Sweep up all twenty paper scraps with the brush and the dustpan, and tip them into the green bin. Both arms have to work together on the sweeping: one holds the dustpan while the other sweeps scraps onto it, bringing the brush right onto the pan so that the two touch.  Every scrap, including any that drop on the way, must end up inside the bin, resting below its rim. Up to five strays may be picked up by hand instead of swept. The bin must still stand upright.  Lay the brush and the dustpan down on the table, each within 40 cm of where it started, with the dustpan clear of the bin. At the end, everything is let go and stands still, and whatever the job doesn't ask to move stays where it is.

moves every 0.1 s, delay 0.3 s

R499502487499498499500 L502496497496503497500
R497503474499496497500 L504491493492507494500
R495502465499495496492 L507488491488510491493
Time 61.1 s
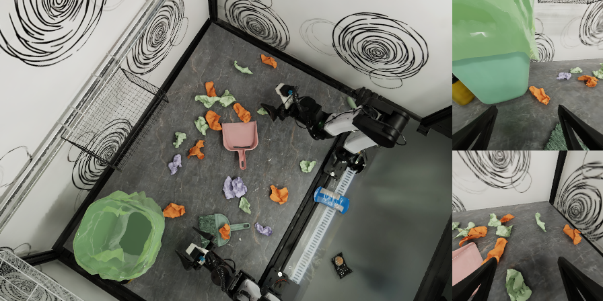C579 R544782361428532561566504575092 L467776226422519560561501579093

R494499463499495497492 L509493492485513488493
R496501467499496497491 L516509493481515482493
R498505468499497495495 L521520491479516478500
R496504468499497495493 L524519490480516477494
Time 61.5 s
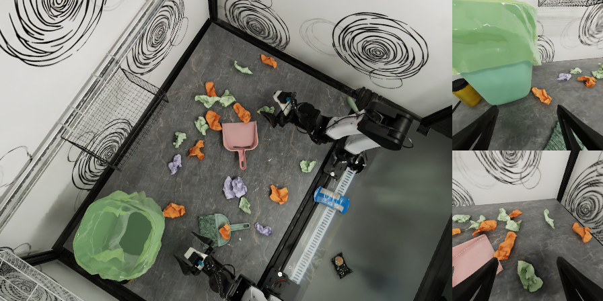C579 R541782352424534555560503580087 L467769223424521561563504578088

R494499468499497496495 L525514490482517478500
R494497470499498497493 L526512490483516478495
R492494472499499498500 L527511490484516478500
R491493472500498498493 L527508490485516479495
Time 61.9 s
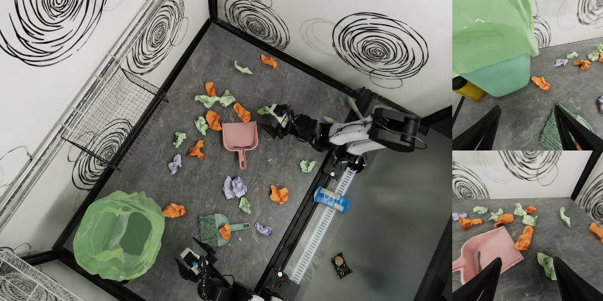C579 R538783339420538547551501586077 L469770219435544562571506570081

R491492471500498499500 L527506488485516479500
R492493470500498498493 L528503486485515480494
R492494469500498498500 L528500485485515481500
R492495469500498497494 L529499484485515481495
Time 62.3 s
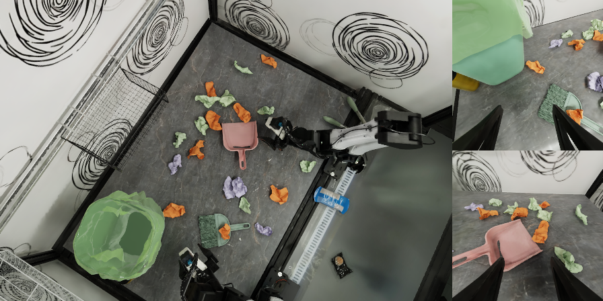C579 R536784327418542540543499590068 L473770215452564559579503561075

R493497470500498496500 L529499482484514480500
R493498470500498496493 L530498481484514480494
R493499469501498495495 L530497480484514480500
R493497468501498496495 L526499484488510485500
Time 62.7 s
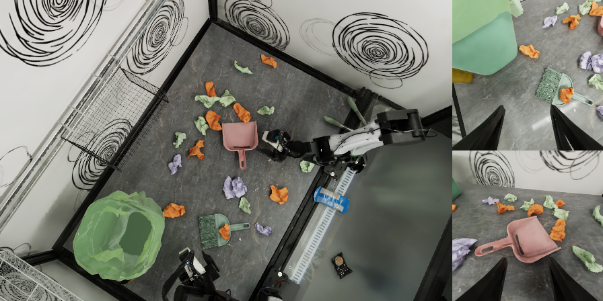C579 R534784316417545533536498593061 L476769211467578554585500553069

R493496467501498496500 L522501489493507489500
R493495468501498497500 L519501492496504492500
R493496467501498497500 L513500495498502494500
R493496467501498497500 L509498496499501496500
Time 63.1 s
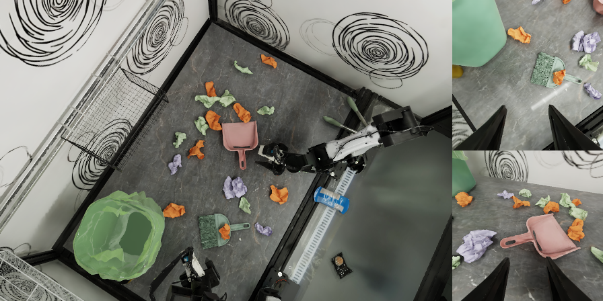C579 R532784303417549526527496596054 L480767207485588545590493543064

R493495467501498497500 L506497497499501497500
R493495467501498497500 L506497498500501497500
R493495466501497497500 L506497498
R494496465501497496500 L505497498
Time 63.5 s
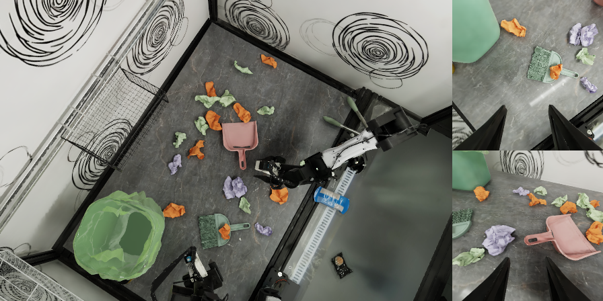C579 R529784288417553518518495598053 L483768206490590542591491541064

R494496465501497496500 L505497498
R495496464500496496500 L505497498
R496497464500496496500 L506497499500500497500
R496498463500495496500 L504496499
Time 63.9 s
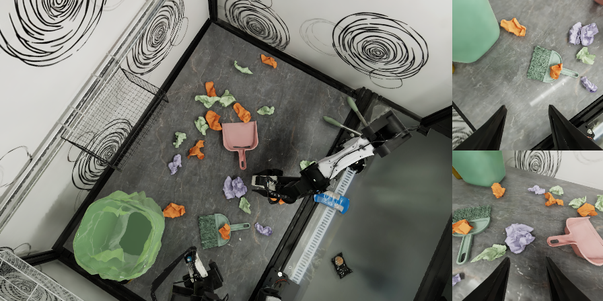C579 R527783275419557511510495599053 L483768206490590542591491540064

R495497461499495496500 L501497500501500499500
R495497460499494496500 L499496501501500500500
R495496459499494496500 L497497501501500501500
R495496461499494496500 L496496502501500502500
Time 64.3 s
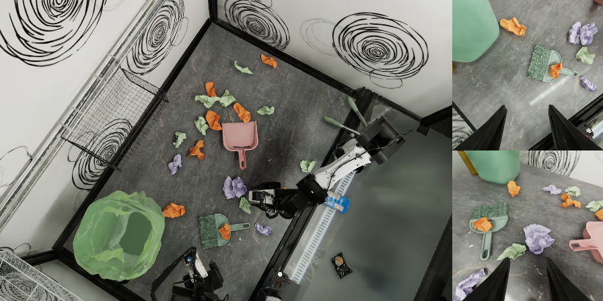C579 R525783263420560505503495600053 L483768205491590542591491540064

R496497465499495497500 L495496502501500503500
R498498472499496497500 L495496502
R499499477499497497500 L495496502
R499498480500498498500 L496496501501500502500
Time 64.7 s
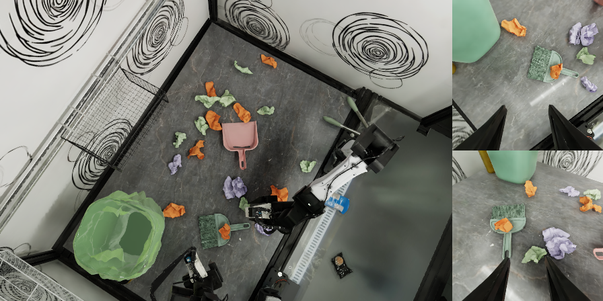C579 R523782250422562498495496600053 L483768206490590542591491540064

R498497482500498498500 L496496501
R499497485 L497496501
R499497487 L497497501
R499498488499499499500 L497496501
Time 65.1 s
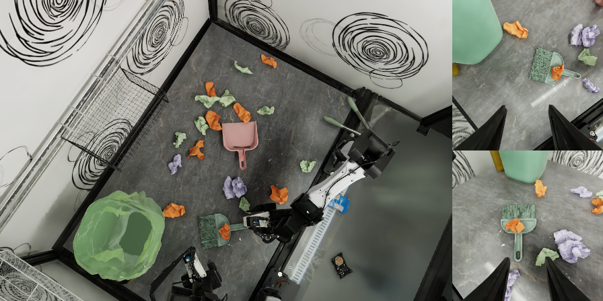C579 R522782243424564495490497600053 L482768206488590542591493540064

R499498488 L497496501501500502500
R499498491 L497497501
R499498494500500500500 L498497501
R499499498501500500500 L500497501
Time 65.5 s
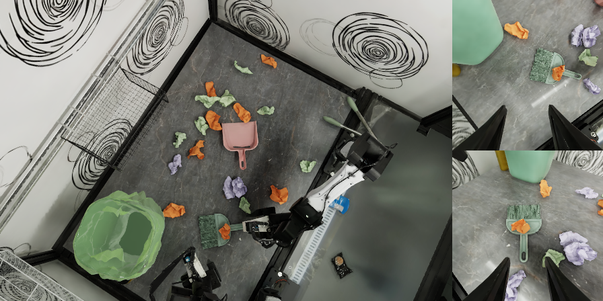C579 R522782239424565493489497599053 L481768206488590542591493540064

R499499498 L501497500
R499499498 L501497500
R499499498 L501497500
R499499498 L501497500
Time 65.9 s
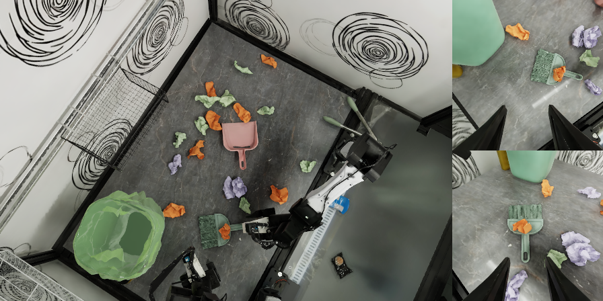C579 R522782239425565493488498599053 L480767206487589543591494540064

R499499498 L501497500
R499498498 L501497500
R499497498 L501497500
R499497499 L501498500
L501498500
L501498500
hold
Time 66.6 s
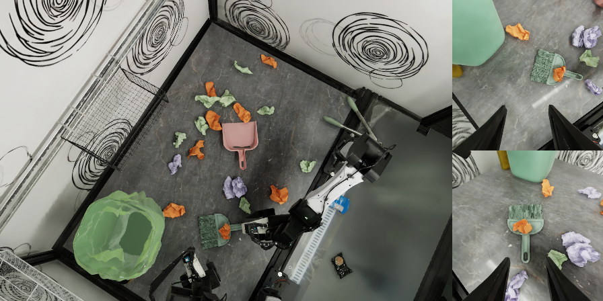C579 R522782238425566493488497599053 L480767206487589543591494540064

hold
R495510497499499500495
R491521495498498500495
R485530493497497500492
R482531491496497501494
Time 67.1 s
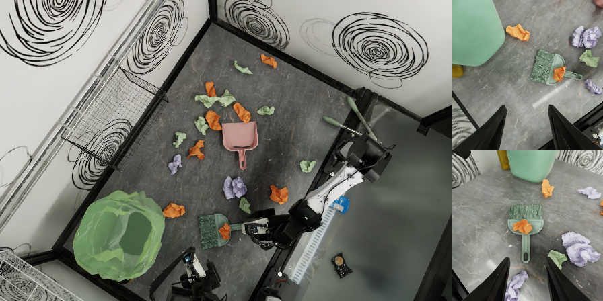C579 R522782238425566493488497599053 L480767206486589543591495540064

R481527492495497502493
R480522492495498503495
R485510493495498504500
R486507493495499504500
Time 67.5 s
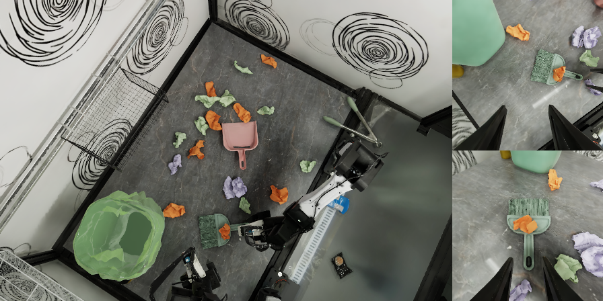C579 R519792236427568492486497599042 L481767206486589543591495540064

R486505493495499505500
R487504494496499504500
R488506496497499503500
R489503496496499503500
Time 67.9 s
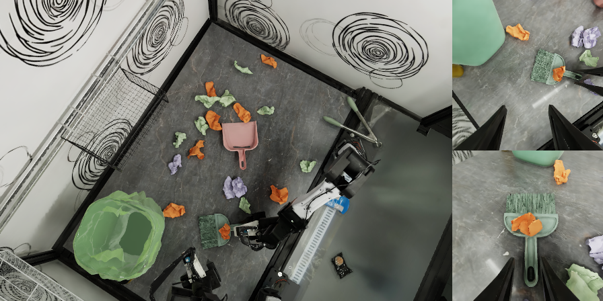C579 R516799235426567490485499599038 L481767206486589543591495540064

R489502495496499503500
R490503496496500503500
R493505500498500502500
R497507504500501501500
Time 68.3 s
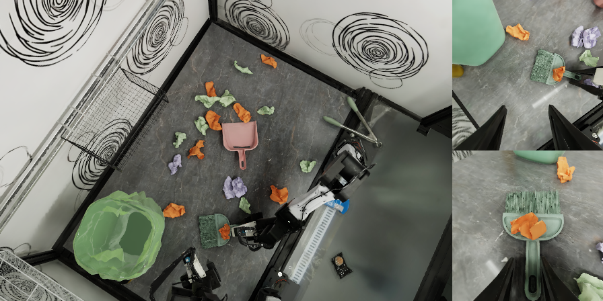C579 R514802234426566489485499599038 L481767206486589543591495540064

R501509508502502499500
R501509509
R501509509
R501509509
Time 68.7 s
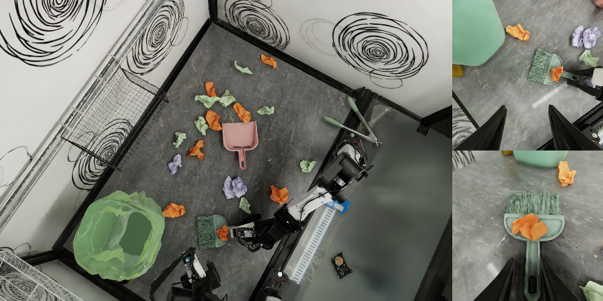C579 R512802233424564488485501599038 L481767206486589543591495540064

R501509509
R501509509
R501509509
R502509508
R503508508
R503508507
R503508507
R503508507
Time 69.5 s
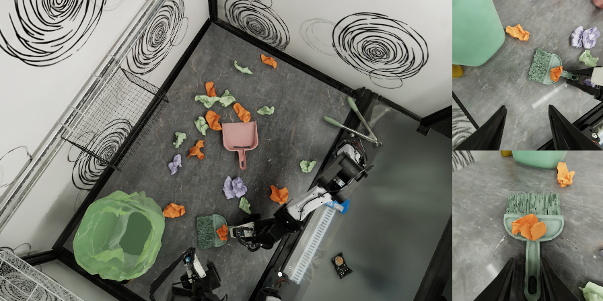C579 R512802233424563488485501599038 L481767206486589543591494540064

R503508507
R503509507
R503508507
R504508506
R505508505
R505508505
R504510505502500499500
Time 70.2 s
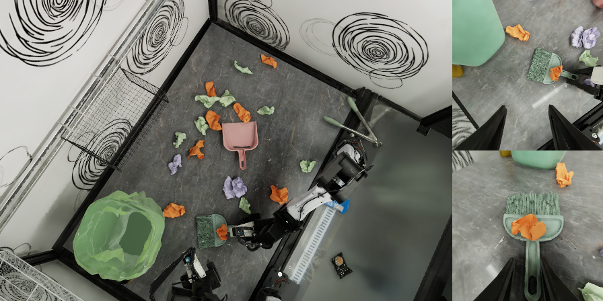C579 R511802233423563488486501599038 L481767206486589543591494540064

R502512505501500500500
R503512505
R504512505
R505512505502500497500
R505512505502500497500
R505512505502500497462
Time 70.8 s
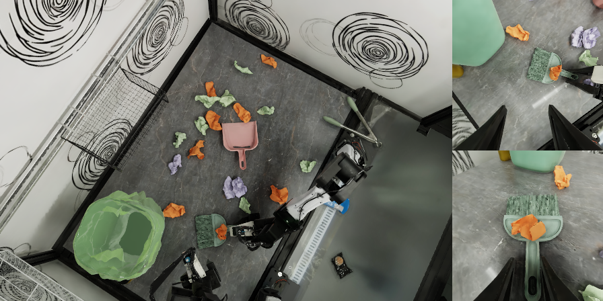C579 R511802234422561489487501599038 L481767206486589543591494540064

R506512505502500497462
R507512502502498496484
R508512502502498496500
R508512502502498495500
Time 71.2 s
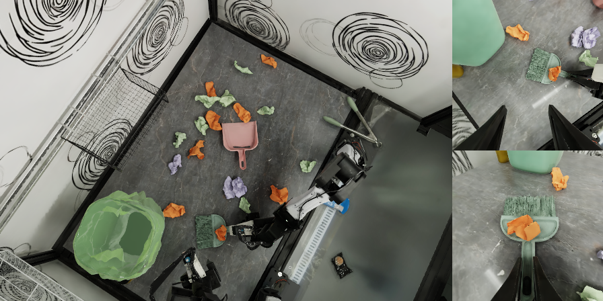C579 R510802234421560490488501599008 L481767206486589543591494540064

R508512502502498495500
R505500499501498491500
R502488495499497487500
R500479496501497479500
R500470496501497475500
R502464496501497473500
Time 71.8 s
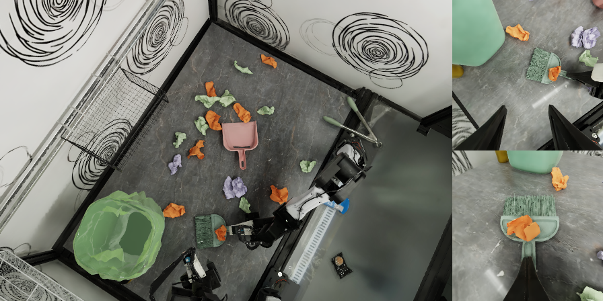C579 R510802234422562490488501599000 L481767206486589543591494540064

R506464496502497472500
R511467498503497469500
R514472500504497467500
R522478504505498466500
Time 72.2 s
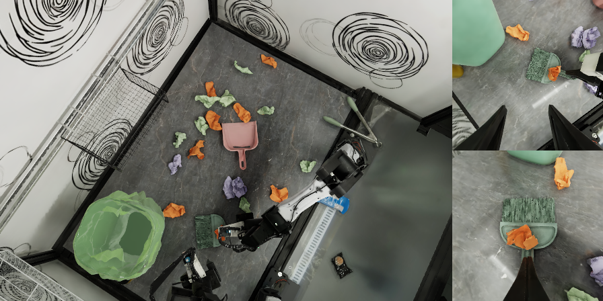C579 R505794234436577492488500599000 L481767206486589543591494540064

R529479507505498466500
R540478508504498470500
R548478507503498474500
R554478509503498479500
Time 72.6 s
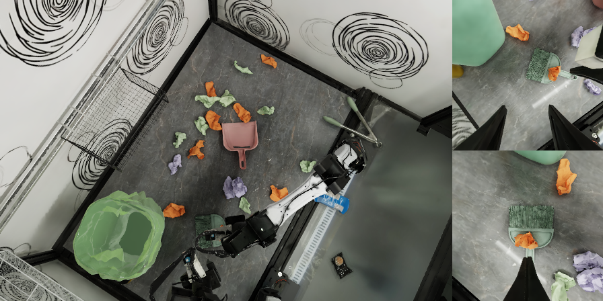C579 R501783233456590494487501599000 L481767206486589543591494540064

R550477507502499485500
R539467503500499496500
R529452499498499507500
R518452496496499510500
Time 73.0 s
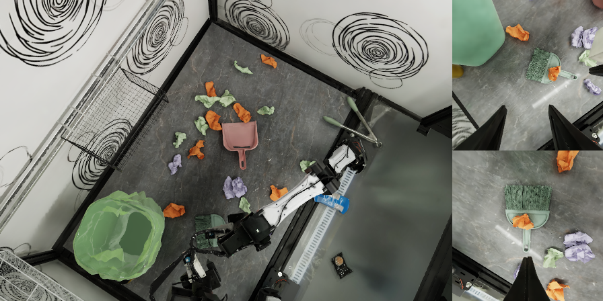C579 R509779236477597498487499599000 L481767206486589543591494540064

R506459495495500510500
R499473496496500507500
R500485497497500504500
R501485497497500504500
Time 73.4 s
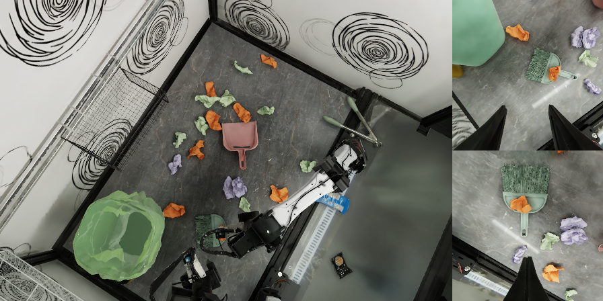C579 R517774237478598501486496599000 L481767206486589543591494540064

R501485497497500503500
R502485497497500503500
R502484497497500503500
R502484496497500503500
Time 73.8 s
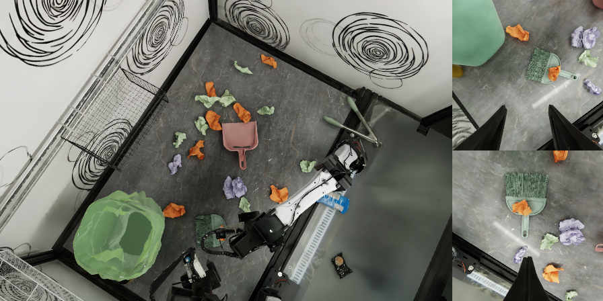C579 R517772237476597500486496599000 L481767206486589543591494540064

R502484496497500503500
R502484497497500503500
R502484497497500503500
R502484497497500503500
R502484497497500503500
R502484497497500503500
R501484497497500503500
R500490496496501510514
R499498495495501517510
R496503493494501522516
R486500485491501528508
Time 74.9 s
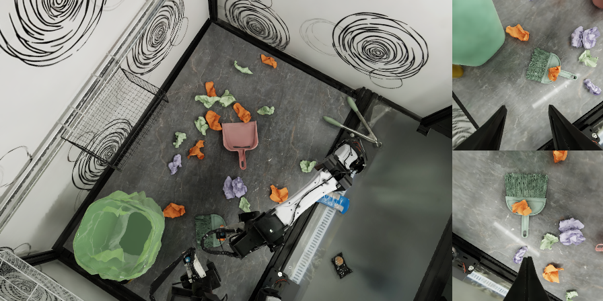C579 R517772237475597500487497599002 L481767206486589543591494540064

R477498481490502531515
R476499481489502533511
R475500482490502534517
R476501483490502534512
